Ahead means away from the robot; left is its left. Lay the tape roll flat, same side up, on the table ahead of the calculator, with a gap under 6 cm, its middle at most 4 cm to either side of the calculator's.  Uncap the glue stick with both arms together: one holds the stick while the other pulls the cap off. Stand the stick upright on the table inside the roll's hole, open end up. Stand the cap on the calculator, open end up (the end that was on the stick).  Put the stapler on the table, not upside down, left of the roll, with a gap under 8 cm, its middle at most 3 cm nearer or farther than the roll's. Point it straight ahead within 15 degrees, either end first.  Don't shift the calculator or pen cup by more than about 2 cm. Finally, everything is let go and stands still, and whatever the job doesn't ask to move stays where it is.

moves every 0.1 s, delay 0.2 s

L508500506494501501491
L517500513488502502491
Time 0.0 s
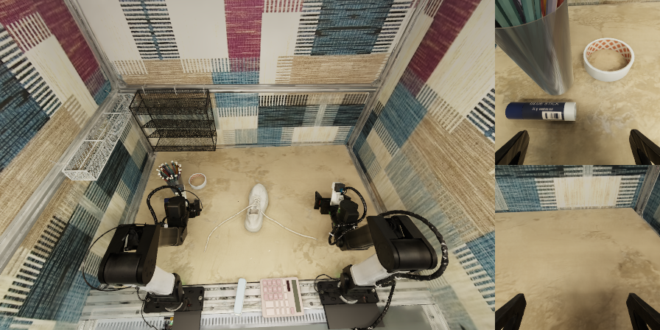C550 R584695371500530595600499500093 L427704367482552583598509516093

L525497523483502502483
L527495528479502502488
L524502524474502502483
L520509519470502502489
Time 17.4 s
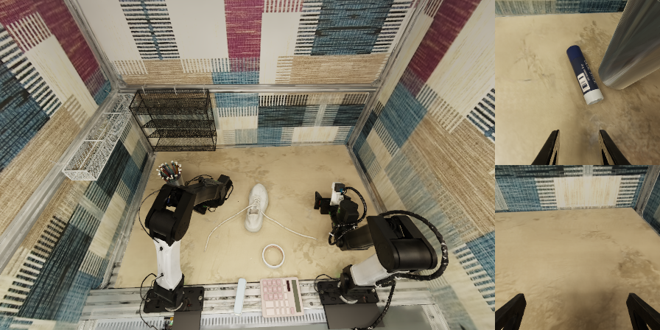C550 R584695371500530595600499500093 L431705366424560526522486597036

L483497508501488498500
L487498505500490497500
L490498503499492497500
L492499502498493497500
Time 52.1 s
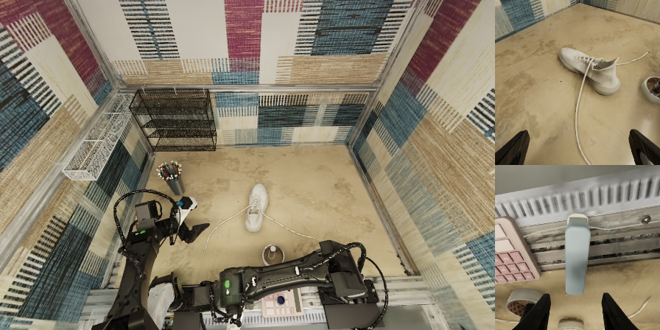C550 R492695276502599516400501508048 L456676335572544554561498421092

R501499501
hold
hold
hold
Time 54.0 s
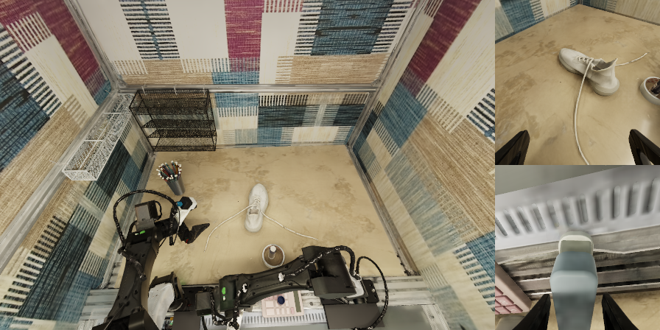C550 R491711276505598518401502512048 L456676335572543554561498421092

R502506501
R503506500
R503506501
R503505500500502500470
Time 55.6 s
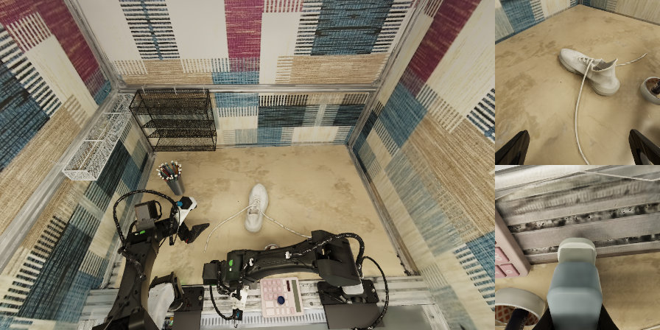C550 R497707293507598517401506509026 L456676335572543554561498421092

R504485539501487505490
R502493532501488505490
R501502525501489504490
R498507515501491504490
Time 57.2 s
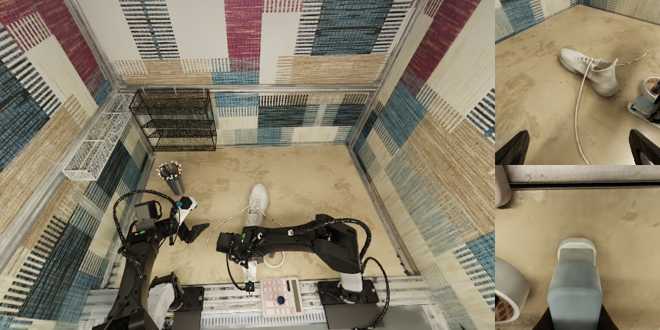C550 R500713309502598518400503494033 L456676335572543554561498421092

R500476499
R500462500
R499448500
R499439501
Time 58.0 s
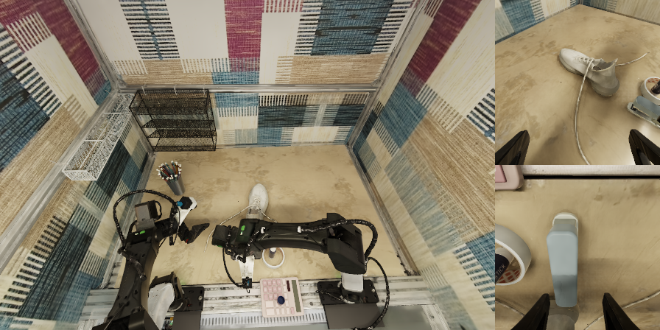C550 R497698310499599517400500493055 L456676335572543554561498421092

R513451497500501498521
R513463497500501498512
R511473498
R510480498
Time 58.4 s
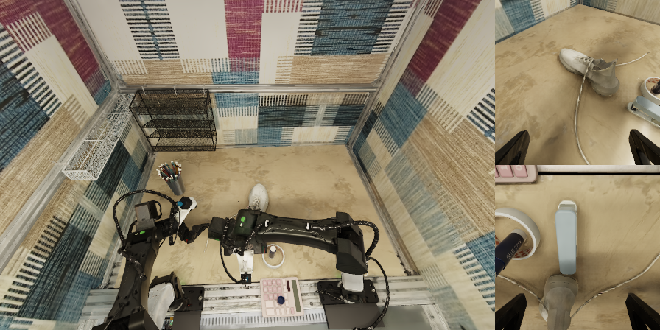C550 R496686310500599517400501493092 L456676335572543554561498421092

R507482499
R505482499
R504483499
R503484500
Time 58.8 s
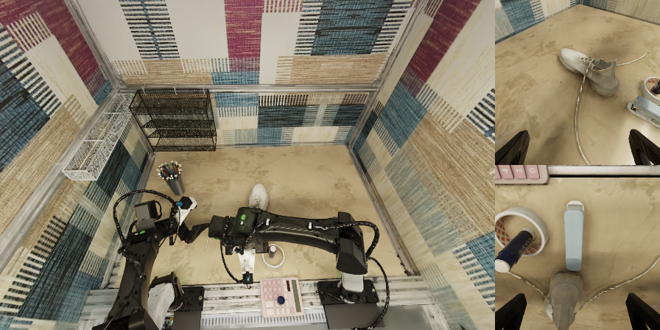C550 R498685310502599516400504493092 L456676335572543554561498421092

R502488500
R501494500
hold
R500502500
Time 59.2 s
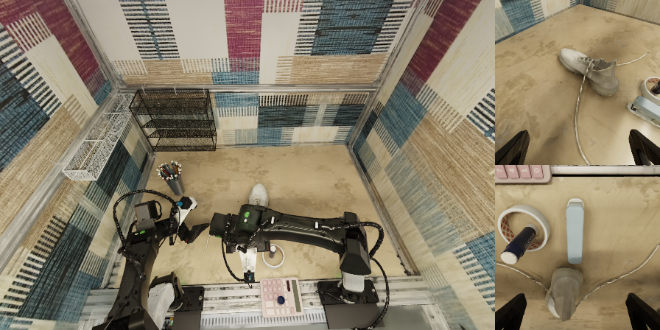C550 R499680310500599517400501493092 L456676335572543554561498421092

R500502500
R500502500
R500502500
R500502500
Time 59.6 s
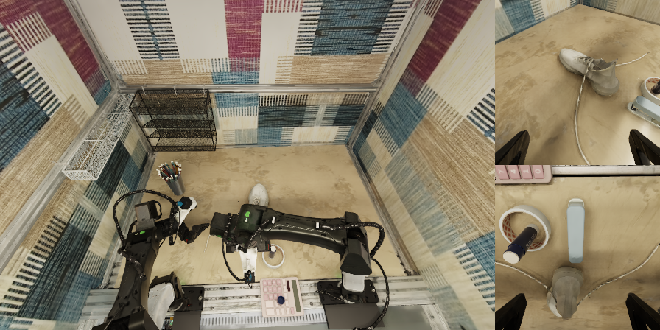C550 R499680310501599517400502494092 L456676335572543554561498421092

R500502500
R500502501
R500502501
R500502501
R500502501
R500502500
R500502500
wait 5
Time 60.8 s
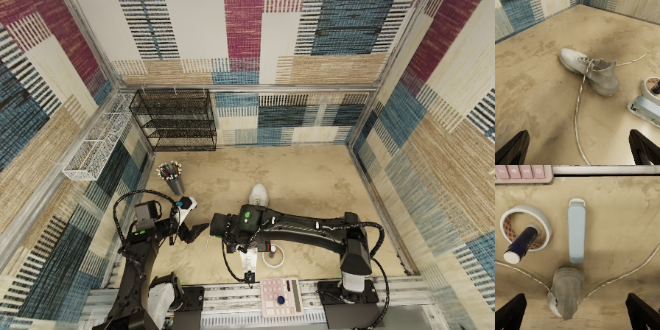C550 R499680309501599517400502494092 L456676335572543554561498421092

hold
hold
hold
hold
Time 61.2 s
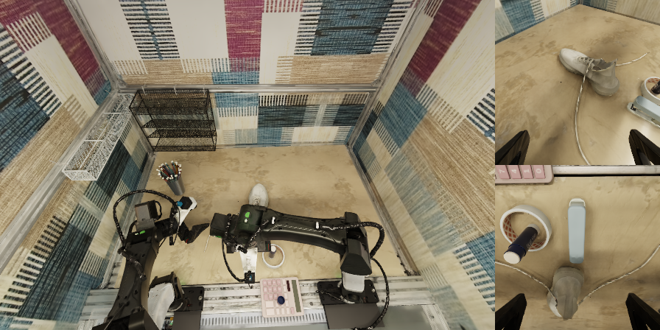C550 R499680309501599517400502494092 L456676335572543554561498421092

done
